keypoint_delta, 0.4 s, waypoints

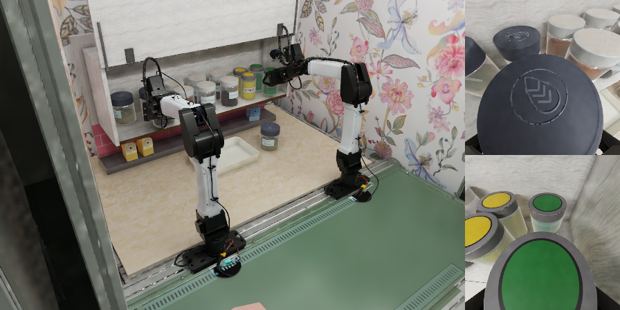R 173 589 1531, -53 52 67, 79 1 61, 68. L -262 600 1219, -14 52 84, 99 0 16, 84. Camera 866, 0 54 84, 100 0 0

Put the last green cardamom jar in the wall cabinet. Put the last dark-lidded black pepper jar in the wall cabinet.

R478513524515495517485495491 L489510529477493502515492506
